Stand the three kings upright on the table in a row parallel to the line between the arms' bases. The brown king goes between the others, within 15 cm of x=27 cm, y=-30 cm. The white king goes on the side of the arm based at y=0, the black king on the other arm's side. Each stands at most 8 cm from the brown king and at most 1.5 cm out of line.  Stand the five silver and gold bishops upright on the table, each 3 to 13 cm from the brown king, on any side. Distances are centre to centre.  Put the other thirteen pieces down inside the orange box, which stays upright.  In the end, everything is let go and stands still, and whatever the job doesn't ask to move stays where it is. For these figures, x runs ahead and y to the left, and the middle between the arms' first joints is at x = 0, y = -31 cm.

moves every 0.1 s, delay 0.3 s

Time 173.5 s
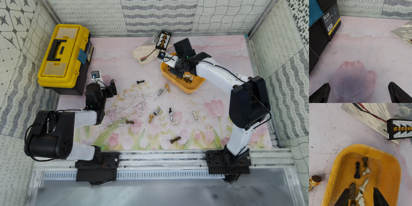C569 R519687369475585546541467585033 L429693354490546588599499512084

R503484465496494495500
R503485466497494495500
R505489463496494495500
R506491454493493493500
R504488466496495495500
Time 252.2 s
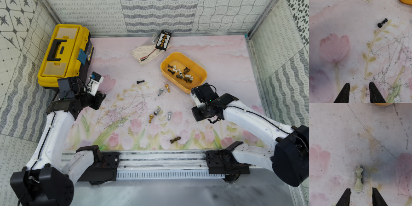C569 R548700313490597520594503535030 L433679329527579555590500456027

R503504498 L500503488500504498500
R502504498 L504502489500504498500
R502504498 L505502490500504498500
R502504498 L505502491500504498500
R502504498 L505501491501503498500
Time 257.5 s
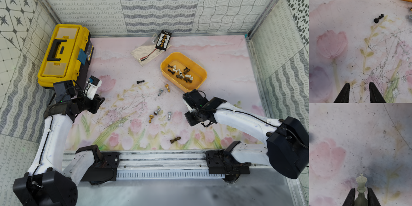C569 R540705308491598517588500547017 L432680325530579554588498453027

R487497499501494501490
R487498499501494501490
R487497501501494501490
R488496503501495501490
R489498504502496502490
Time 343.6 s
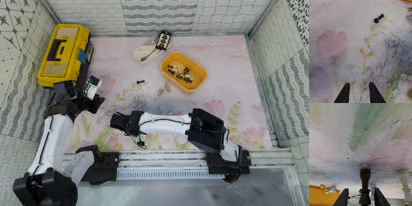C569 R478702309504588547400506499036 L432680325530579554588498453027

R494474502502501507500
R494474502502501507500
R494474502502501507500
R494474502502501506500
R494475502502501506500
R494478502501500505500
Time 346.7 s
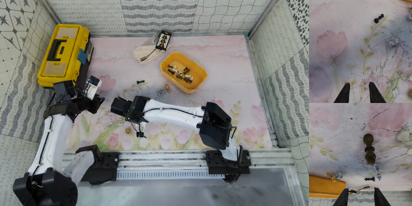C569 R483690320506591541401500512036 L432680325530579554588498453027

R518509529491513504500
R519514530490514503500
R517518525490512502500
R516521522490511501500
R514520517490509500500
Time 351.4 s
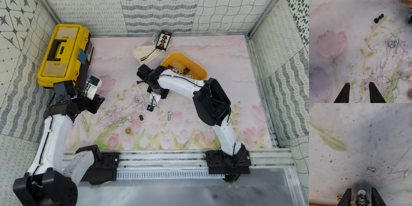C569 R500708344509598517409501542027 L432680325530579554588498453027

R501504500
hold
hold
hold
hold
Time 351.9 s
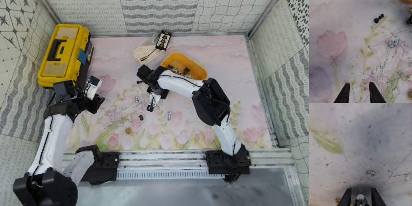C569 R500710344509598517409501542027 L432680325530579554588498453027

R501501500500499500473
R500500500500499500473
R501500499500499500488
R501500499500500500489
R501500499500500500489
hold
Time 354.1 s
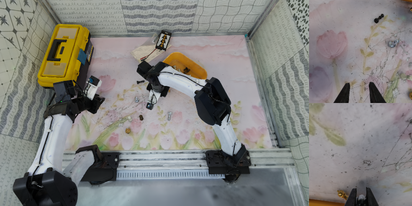C569 R500704343503600509411499545013 L432680325530579554588498453027

R482475488488515523490
R480477489488515524490
R479477490488515524490
R477476492489515525490
R476474494489516526490
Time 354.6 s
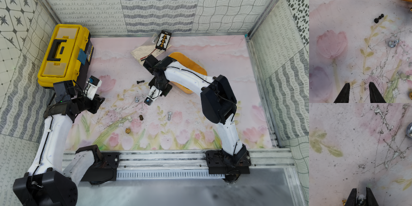C569 R498702339484598492422492562013 L432680325530579554588498453027

R475473494490516526490
R474472496490516526490
R474472496490515526490
R474471497490515527490
R474471498490515527490
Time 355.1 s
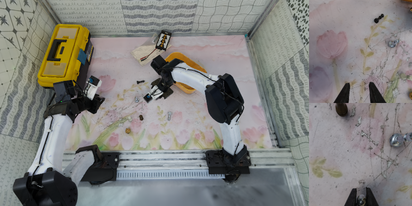C569 R494703335460590481437489577013 L432680325530579554588498453027

R474469499490515527490
R473467501490515528490
R473466501490515528490
R473466502491515528490
R473465503491515528490
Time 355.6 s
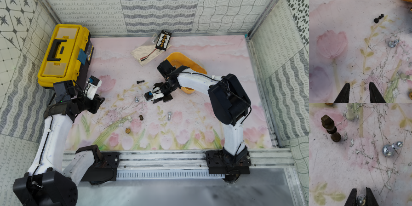C569 R490704330438575476456492590013 L432680325530579554588498453027

R473465504492515529490
R473465506492515529490
R474469506494513527490
R475475506495512525490
R479481508498508520490
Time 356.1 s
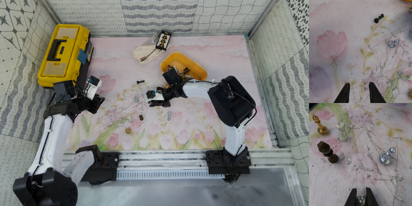C569 R486705327418554480477501597013 L432680325530579554588498453027

R482488507500504515490
R484490505502501511490
R488493502502499508490
R490496500502499506490
R491497499501499505490
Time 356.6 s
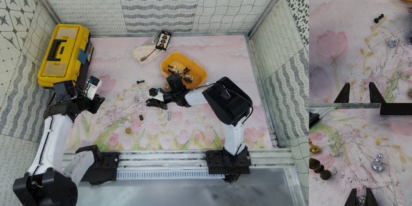C569 R483705329408539489490505599013 L432680325530579554588498453027

R492500498501499504490
R493503498500499503490
R494505497
R495505497
R496505497
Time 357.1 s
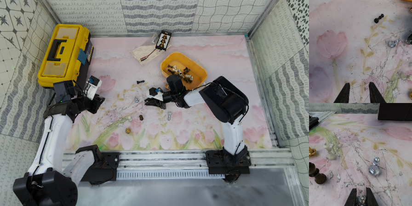C569 R481705330407534489489502599013 L432680325530579554588498453027

R497505497
R497505497
R497505496
R497505497
R497505497
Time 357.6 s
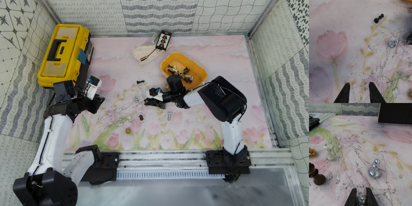C569 R481705330406532489488501599013 L432680325530579554588498453027

R498505497
R498505497
R498505497
R498505497
R498505497
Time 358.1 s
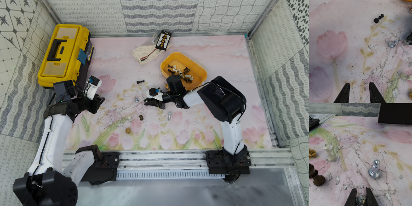C569 R480705330406532489488501599013 L432680325530579554588498453027

R498505497
R499505498
R500505499
R501505499499501498525
R501505499499500498525
R501504499499500498519
R500494503
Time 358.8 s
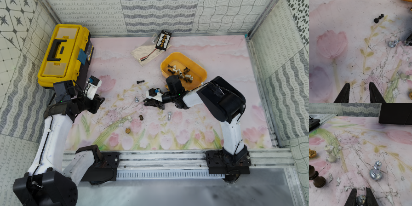C569 R480705329406532488488501599017 L432680325530579554588498453027

R499490504503500502500
R499490504503500502500
R499485504503500502500
R499480505503500502500
R499471504503500502500
R499461505503500502500
R498457506504500503500
R497454507506500505500
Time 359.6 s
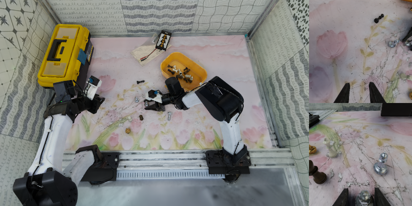C569 R481709327408536487488506599036 L432680325530579554588498453027

R495459508507500506500
R495465508507500506500
R495468509508500506500
R495468509508499507500
R495467510509499507500
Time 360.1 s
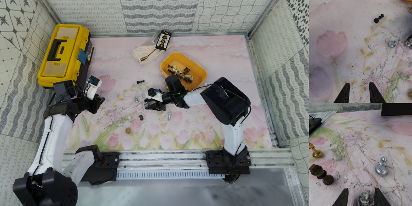C569 R481705326409538486489510599036 L432680325530579554588498453027

R494467510509499508500
R494466510509499508500
R494466510510499508500
R494466511510499508500
R494466511510499508500
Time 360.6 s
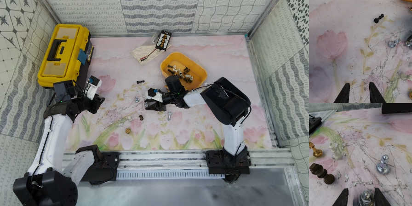C569 R482705326409539486490512599036 L432680325530579554588498453027

R494466510510499508500
R494466510509499508500
R494466510509499508500
R494466510510499508500
R494466511510499508500
R494466510509499508500
R494466510509499508500
R494466510510499508500
R494466510510499508500
R494466511510499508500
R494466510509499508500
R494466510509499508500
R494466511510499508500
R494466510510499508500
R494466510510499508500
R494459510509499508500
R494453511509499508500
R494435511510499508500
R493420511510499509500
R493428512510499509500
R492439524510500505500
R492455534507501499500
R494463534506501498500
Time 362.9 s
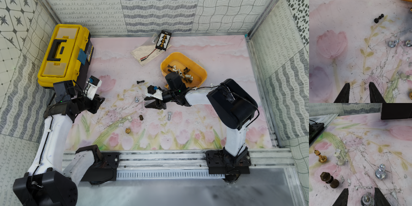C569 R481693327408538487489509599036 L432680325530579554588498453027

R495479537507501496500
R499502539504502494500
R500513543504503492500
R500513545505503492500
R499507546507502493500
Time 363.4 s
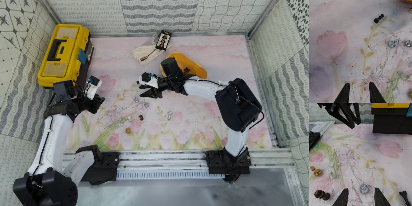C569 R476685338410542488490507599036 L432680325530579554588498453027

R497501544508502495500
R499501540507501496500
R500501535506501497500
R501499531506501498500
R502494526506501499500
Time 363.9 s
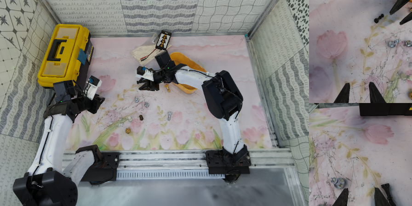C569 R474696352416554491495508600036 L432680325530579554588498453027

R502491523507501500500
R501489522507500502500
R500489521507500503500
R500489521507500503500
R500488520507500503500
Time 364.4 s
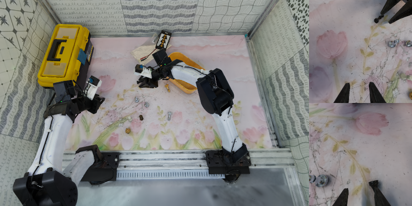C569 R473702357420560491496509600036 L432680325530579554588498453027

R500487519508500504500
R501487518508500504500
R501486516507500505500
R501485516507500505500
R501485516507500505500
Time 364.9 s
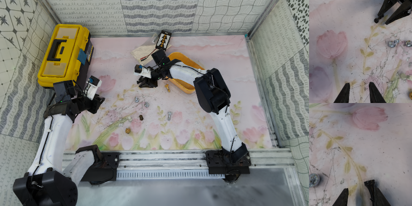C569 R473706358422561491496509599036 L432680325530579554588498453027

R501485516507500505500
R501485516507500505500
R501484516507500505500
R501484516507500505500
R501484516507500505500
R501485516507500505500
R501485516507500505500
R501484515507500505500
R501484515507500505500
R501484515506500505500
R502484515506500505500
R501485515506500505500
R502485515506500505500
R501484515507500505500
R501484515506500504500
R501484515506500504500
R502484515506500505500
R502484515506500505500
R502484515506500505500
R501484514507500505500
R501484514506500505500
R501484514506500505500
R501484514506500505500
R502490514507500505495
R503495515507500505495
R503500513506500504500
R503504509504499503500
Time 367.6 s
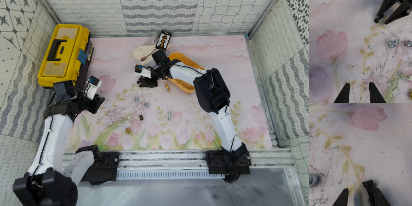C569 R473706360421561492497508600035 L432680325530579554588498453027

R502502507504499503500
R501499506504499503500
R500497507505499504500
R501500507504499504500
R501501506504499503500
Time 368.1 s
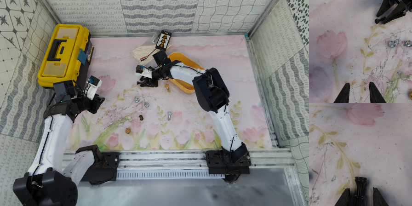C569 R474709361421561494497506600032 L432680325530579554588498453027

R502502505503499503500
R503504504
R503504504
R504503503
R504503502
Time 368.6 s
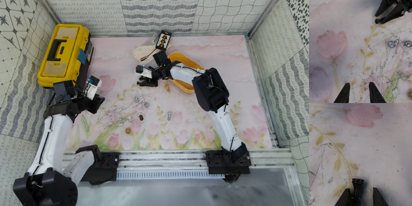C569 R473709362419559495496504600032 L432680325530579554588498453027

R504503502
R504503502
R505503502
R505503502
R504503502
R505503502
R504503502
R505503502
R505503502
R504503502
R504503502
R505503502
R504503502
R505503502
R505503502
R505503502
R504503502
R504503502
R504503502
R504503502
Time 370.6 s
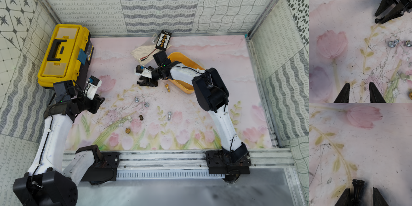C569 R473709362419558495496503600032 L432680325530579554588498453027

R504503502
R504503502
R504503502
R503503501
R502503500
R501503500499501498469
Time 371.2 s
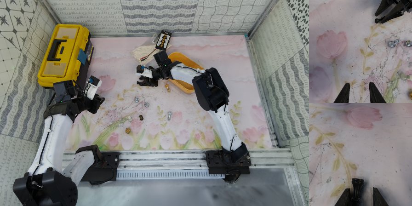C569 R473709363418557495495502600032 L432680325530579554588498453027

R501503499499501498469
R501503499499501498488
R501503499499501498489
R501503499499501498489
R501503499
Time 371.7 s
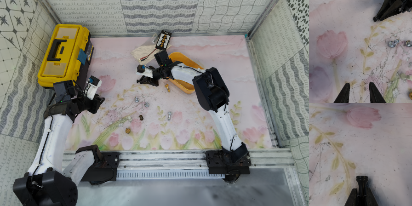C569 R474709363418557495495502600012 L432680325530579554588498453027

R501503499
R501503499
R501503499
R501503499
R500502498
R500502498
R500502498
R501502498
R500502498
R501502499
R501502499
R501494499
R501485499
R502469495502498497490
R503453491505495494490
R504448485511490491490
R503445482516486491490
R498443479521481492490
R495442479524479493490
R495444481525478494490
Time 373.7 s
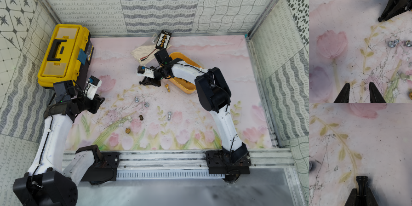C569 R479708359428569491492504600012 L432680325530579554588498453027

R497446482525478494490
R498449483525478494490
R498451483524478494490
R498453481524479494490
R499455480523479493490
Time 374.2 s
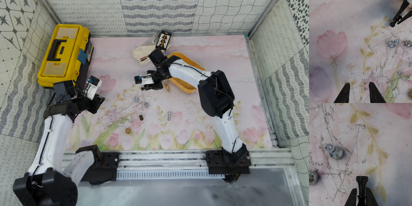C569 R482702349445583490468490594012 L432680325530579554588498453027

R500458480522479493490
R499458481522479493490
R500460481522479493490
R500460480521480493490
R500460481521480493490
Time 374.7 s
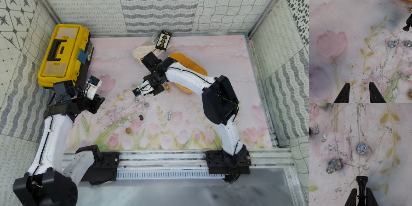C569 R484697340463593496442480579012 L432680325530579554588498453027

R500460482521480493490
R500461482521480493490
R500461482521480493490
R500462481521480493490
R500462482520481493490
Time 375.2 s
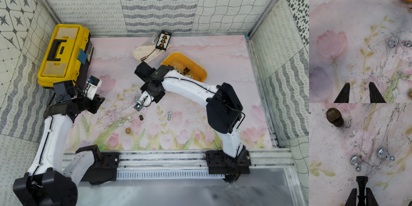C569 R487693331481598509421479558012 L432680325530579554588498453027

R500462482520481493490
R501463483520481493490
R502465482520481493490
R502466482519481493490
R501472482519481493490
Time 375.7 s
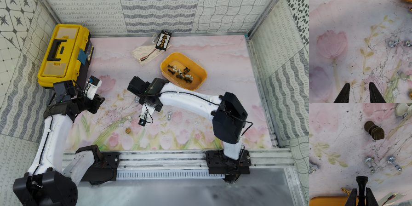C569 R490689321495597525407487533012 L432680325530579554588498453027

R500478482519482493490
R499492486517484495490
R495499492514488499490
R492500497511491503490
R487491502509494507490
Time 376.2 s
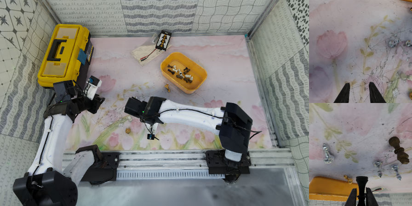C569 R494690311506590543400503508012 L432680325530579554588498453027

R483490502507495509490
R482491502505496509490
R484494501504496509490
R485496500503497508490
R486496499502497507490
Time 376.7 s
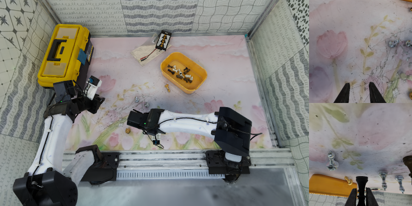C569 R496696310508586550400507503012 L432680325530579554588498453027

R485494499502497507490
R485495499502497507490
R487498499501497506490
R487499499501497506490
R486497499501497506490
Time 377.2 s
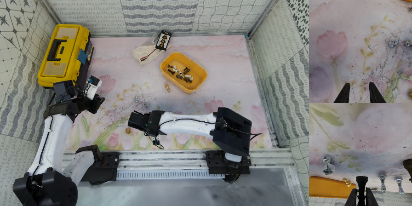C569 R496698311506585552400505502012 L432680325530579554588498453027

R486494499501497506490
R486491499501497506490
R487490499501497506490
R487490499501497506490
R488490499501498506490
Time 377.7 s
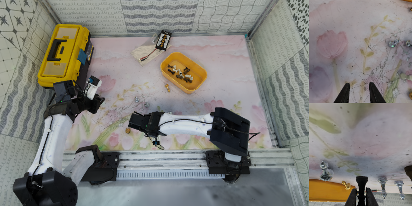C569 R496700311505585552400505502012 L432680325530579554588498453027

R488490499501498506490
R488490498501498506490
R488490498501498506490
R488490499501498506490
R488490499501498506490
R488490499501498506490
R488490499501498506490
R488490499501498506490
R489490499500498505490
R491490499500498504490
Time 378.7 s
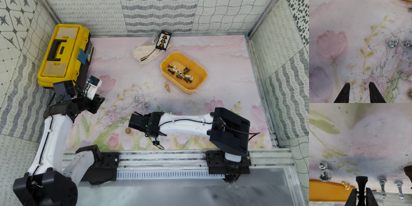C569 R495701311505585552400505502012 L432680325530579554588498453027

R493491499500499504490
R493491499500499504490
R493491500500499504490
R494491500500499503490
R495491500500499503490
